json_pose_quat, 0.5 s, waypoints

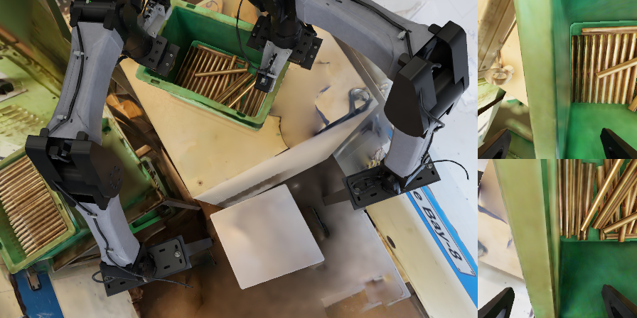R 324 -155 151, 3 -1 -100, 69 72 2, 90. L 434 116 146, 20 -5 -98, -69 -72 -10, 92. Camera 2 -5 865, 19 2 -98, -33 -94 -8
{"right": {"position": [0.324, -0.155, 0.151], "rotation": [0.016, 0.371, 0.929, 0.002], "gripper": 0.090}, "left": {"position": [0.434, 0.116, 0.146], "rotation": [0.015, -0.921, 0.376, -0.101], "gripper": 0.092}}

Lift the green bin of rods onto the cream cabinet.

{"right": {"position": [0.295, -0.166, 0.208], "rotation": [0.041, 0.376, 0.925, 0.035], "gripper": 0.092}, "left": {"position": [0.408, 0.129, 0.204], "rotation": [0.000, -0.920, 0.374, -0.116]}}
